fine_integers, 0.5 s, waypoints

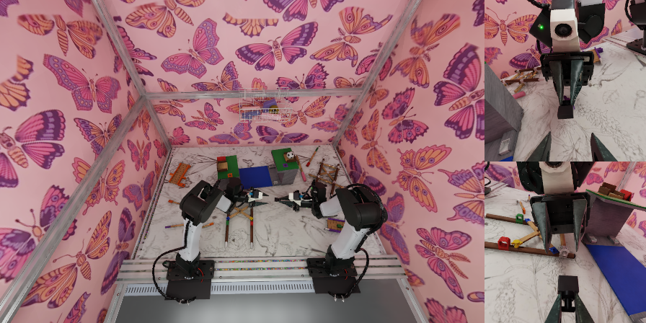R 286 -119 78, 18 97 -16, 96 -14 26, 12. L 285 -45 91, -8 -99 -13, -94 12 -33, 36. Camera -121 73 886, 64 0 -77, -2 -100 -1
28589,-11924,7823,-13415,-14576,-14265,1169,28526,-4540,9122,10288,-15881,13177,3567

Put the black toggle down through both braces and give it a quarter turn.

27670,-11641,8015,-12184,-15267,-14869,0,28517,-4539,9131,10281,-15881,13174,3682
